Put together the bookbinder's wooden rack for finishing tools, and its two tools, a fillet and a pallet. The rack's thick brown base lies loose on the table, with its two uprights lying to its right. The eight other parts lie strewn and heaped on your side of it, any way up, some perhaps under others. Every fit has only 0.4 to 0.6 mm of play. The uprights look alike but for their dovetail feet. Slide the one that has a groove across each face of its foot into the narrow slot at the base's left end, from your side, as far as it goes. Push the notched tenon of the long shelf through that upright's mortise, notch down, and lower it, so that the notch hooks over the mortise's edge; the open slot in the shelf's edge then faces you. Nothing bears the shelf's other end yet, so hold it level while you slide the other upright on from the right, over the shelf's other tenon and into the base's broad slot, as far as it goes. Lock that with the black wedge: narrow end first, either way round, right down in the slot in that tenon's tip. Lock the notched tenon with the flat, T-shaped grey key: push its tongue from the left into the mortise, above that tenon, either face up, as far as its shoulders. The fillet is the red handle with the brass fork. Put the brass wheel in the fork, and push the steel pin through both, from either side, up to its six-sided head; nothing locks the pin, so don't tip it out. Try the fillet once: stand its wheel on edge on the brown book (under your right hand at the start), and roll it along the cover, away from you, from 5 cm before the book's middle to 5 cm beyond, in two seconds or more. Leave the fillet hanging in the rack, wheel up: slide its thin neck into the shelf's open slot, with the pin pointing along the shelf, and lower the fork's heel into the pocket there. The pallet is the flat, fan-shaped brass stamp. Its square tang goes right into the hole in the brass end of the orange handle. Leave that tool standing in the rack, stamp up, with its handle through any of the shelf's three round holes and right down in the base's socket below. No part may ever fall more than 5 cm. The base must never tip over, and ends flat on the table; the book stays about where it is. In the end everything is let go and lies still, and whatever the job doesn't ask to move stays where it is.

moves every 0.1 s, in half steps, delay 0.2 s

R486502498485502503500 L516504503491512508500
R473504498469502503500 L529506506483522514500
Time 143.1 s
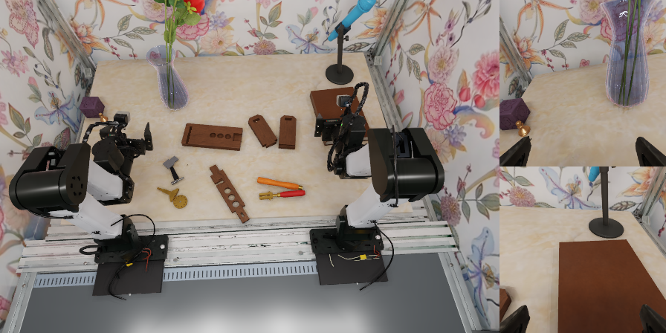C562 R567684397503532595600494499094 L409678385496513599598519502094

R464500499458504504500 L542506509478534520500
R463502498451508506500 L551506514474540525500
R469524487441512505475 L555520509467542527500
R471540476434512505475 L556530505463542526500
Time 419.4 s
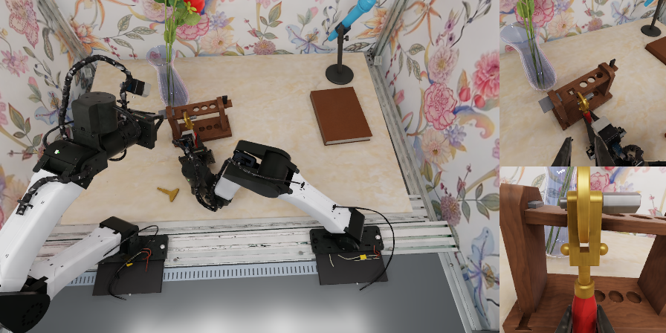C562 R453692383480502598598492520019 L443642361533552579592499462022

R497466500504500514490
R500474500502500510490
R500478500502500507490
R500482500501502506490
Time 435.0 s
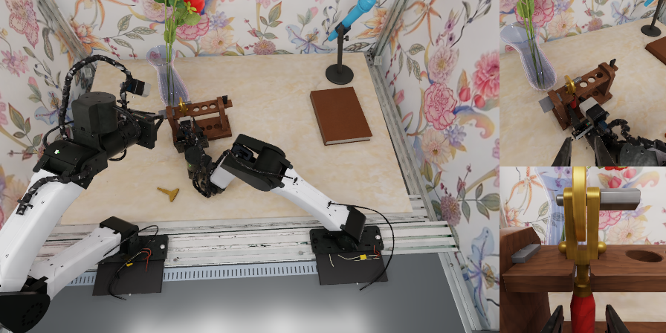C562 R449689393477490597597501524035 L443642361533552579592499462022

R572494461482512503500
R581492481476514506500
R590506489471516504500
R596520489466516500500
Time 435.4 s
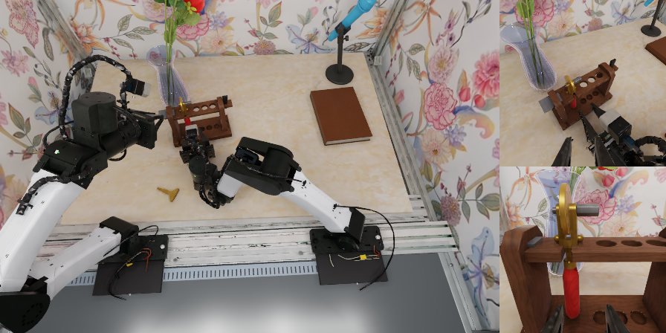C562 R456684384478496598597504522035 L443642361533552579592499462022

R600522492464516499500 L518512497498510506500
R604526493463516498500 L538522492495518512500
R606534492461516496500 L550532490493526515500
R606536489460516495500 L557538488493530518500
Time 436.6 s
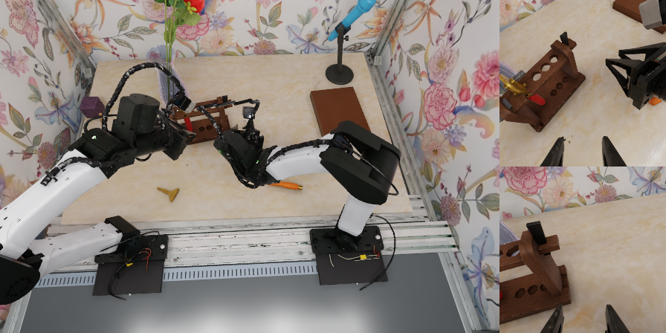C562 R499676379496541591599517497035 L463658357544569558573509433035

R611546467452512489500 L560514490497532513500
R610546465452512489500 L561512489498534512500
R608546465452510489500 L563514484497534513500
R607544462452510489500 L563516484497534513500
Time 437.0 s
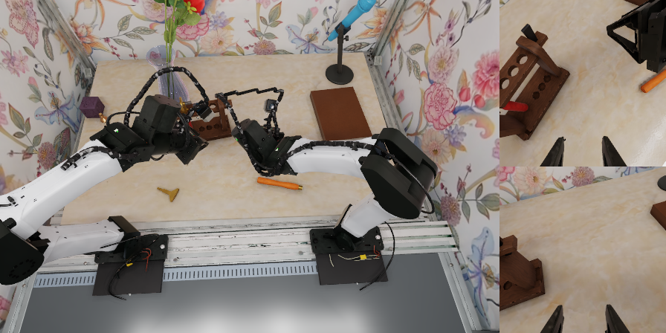C562 R512674378500554584598517489035 L470663356545575549564512424035

R606544461451510487500 L564518486495534512500
R601540460452510489500 L561518483494534513500
R599534460451508490500 L561520483494534513500
R596526463453508494500 L561522480493534515500
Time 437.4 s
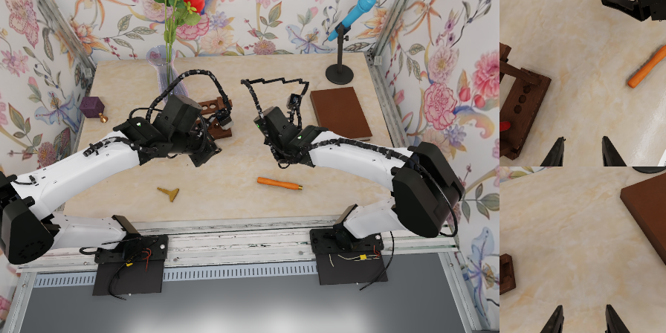C562 R528675375506568573597514479035 L479668354546580539550513415035

R590518463454506496500 L558524478493534515500
R589516462454504496500 L558528478490534515500
R586516460453502494500 L556528477489536517500
R583514460453502494500 L555528478489536517500
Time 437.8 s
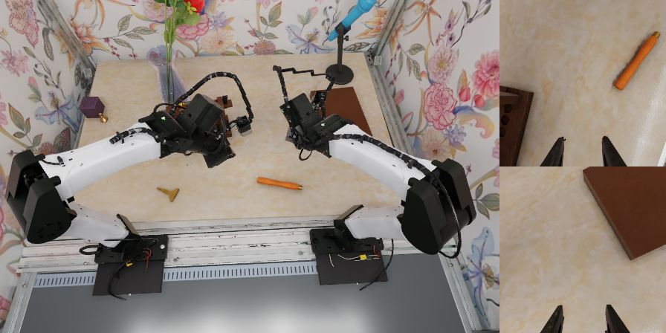C562 R545675372511581558594511467035 L490673353544585529534513407035

R581514459453500497500 L556530474489536517500
R581512459452500499500 L553532471489536517500
R581514459452500499500 L551532470489534517500
R549518463462496499500 L557536469486538520500
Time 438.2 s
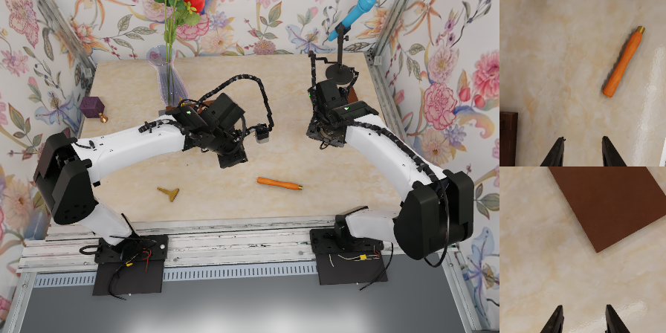C562 R560673370514589543591506460035 L499678351541589518518512402035

R518526469470492498500 L564542467485542524500
R500528472477490499500 L548534470487534518500
R498524480482492500500 L544538466486536520500
R499522486484496500500 L535536464485534521500
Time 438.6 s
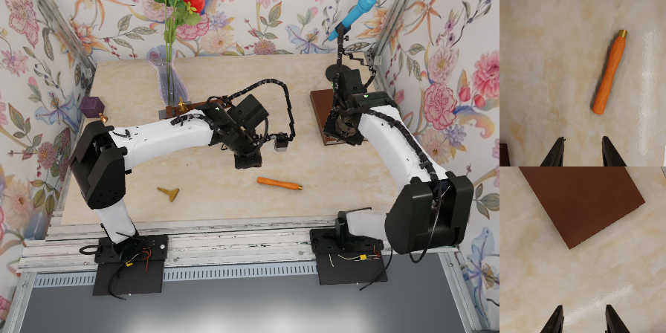C562 R565673368514592536591503459035 L509683350537593510503509400035

R499520486486496498500 L540530471486532520500
R499516489488498498500 L527538468486526517500
R501510493493498499500 L511542465487520515500
R503504497 L504538470487516513500
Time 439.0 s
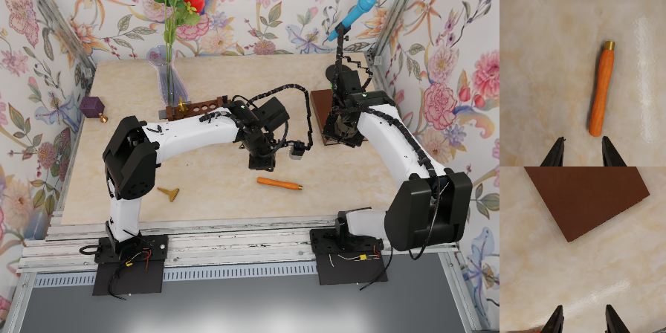C562 R564675366513594531592500461035 L516688348530595502488506401035

R500502500 L508534475489514509500
L510526479491512508500
L508522478492510506500
L510520479492510506500
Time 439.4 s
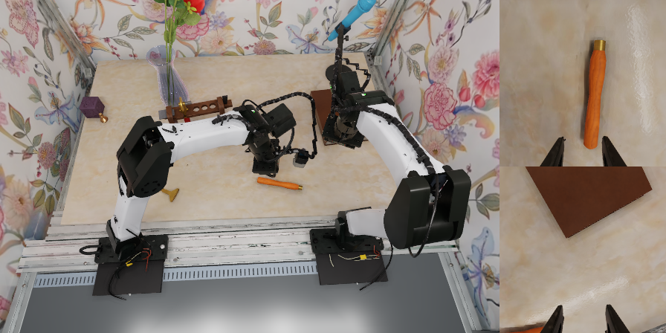C562 R564675366513595530593500462035 L518693347527596499484503401035

L508522478492508506500
L508522481492508506500
L504520480492508506500
L504514483492508504500
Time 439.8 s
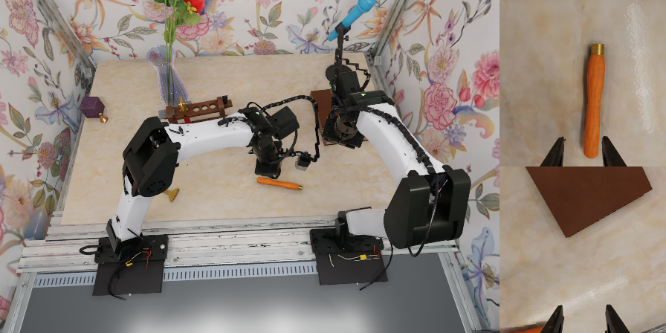C562 R564675366513595530593500462035 L519695347526597498482503402035

L501510483492506504500
L501506483493506502500
L501506483493504502500
L501506483493504502500
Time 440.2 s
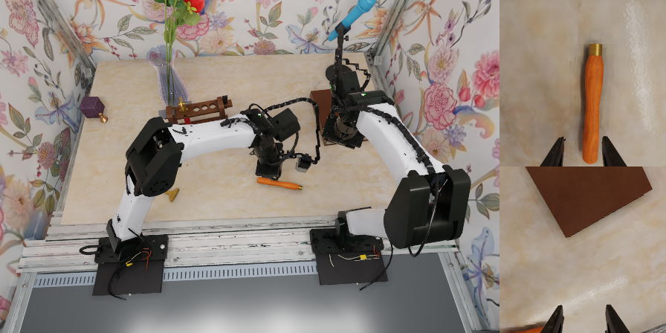C562 R564675366513595530593500462035 L519696347525597497481502402035

L501506483493504502500
L500506484495504503500
L499506489495504503500
L498504493
L497502497
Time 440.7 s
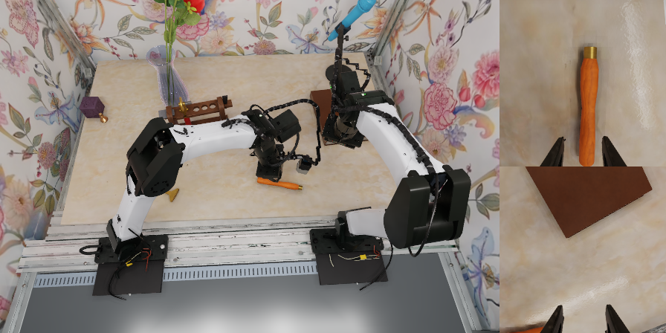C562 R564675366513595530593500462035 L520697345525597495479500402035

hold
hold
hold
hold
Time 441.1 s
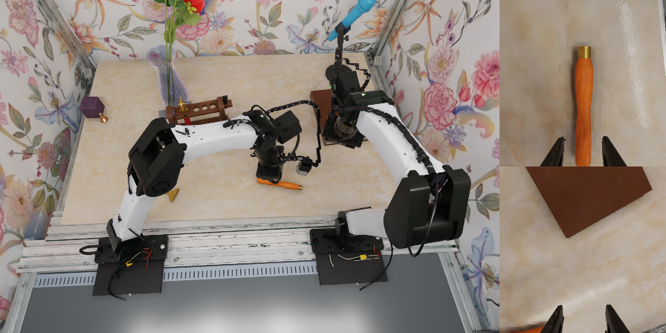C562 R564675366513595530593500462035 L519697344524597493479498402035

hold
L504508501
L508516499
L511522499
L516526500501500496500
L518526500
L517526498
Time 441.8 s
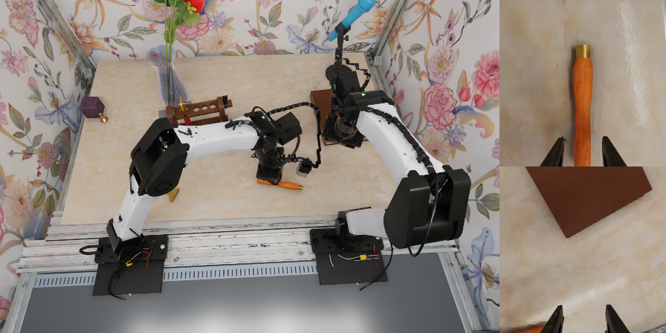C562 R564675366513595530593500462035 L520699344523597493478498402035

L511530496
L504530495
L499530494
L499530494
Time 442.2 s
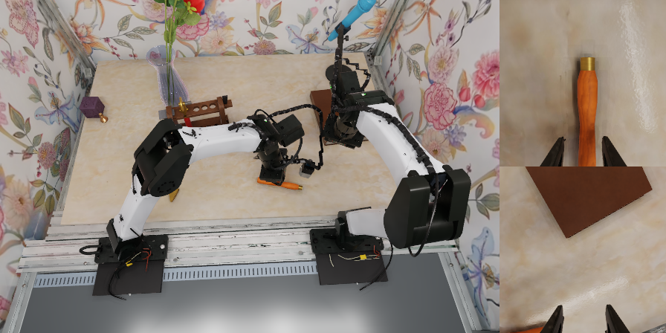C562 R564675366513595530593500462035 L522701344526596494477500403035

L499532494
L501530493
L499526494
L498520496
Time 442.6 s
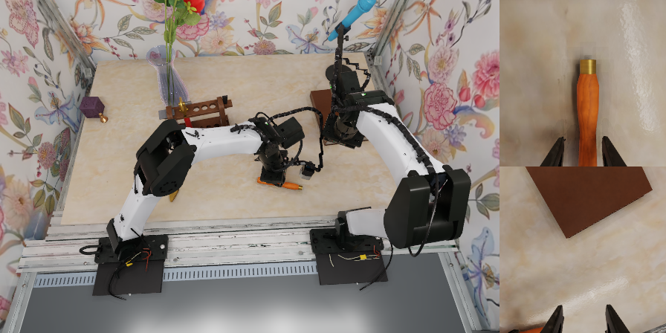C562 R564675366513595530593500462035 L523704344526596494477500403035

L497516495
L495514496
L495514496
L494514495
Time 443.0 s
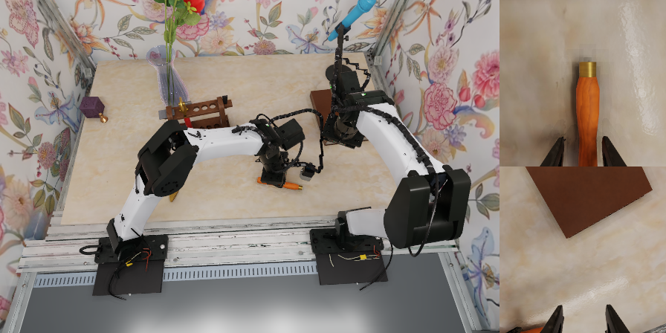C562 R564675366513595530593500462035 L523705344526596494477500403035

L495512496
L498506496
hold
hold
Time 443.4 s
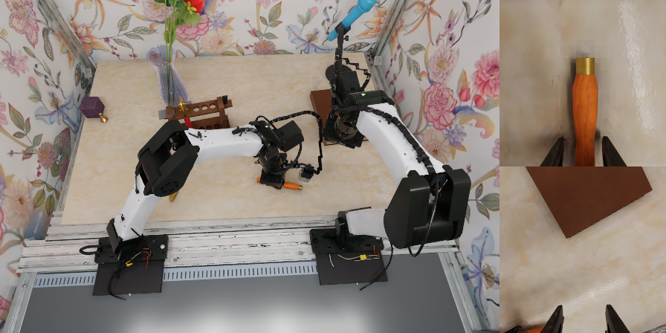C562 R564675366513595530593500462035 L522706344525597493478499402035

hold
hold
hold
L499500502500500500465
L499500502500500500465
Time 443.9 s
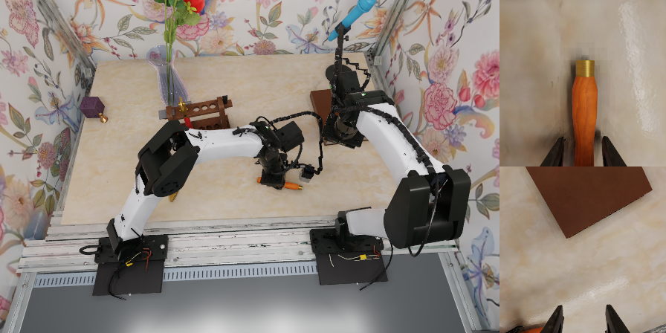C562 R564675366513595530593500462035 L523706344525596493478499402026

L499500502500500500484
L499500502500500500485
L500500500500500500485
hold
L497468500
L495436503
L468432513500512500490
L448432525503522497490
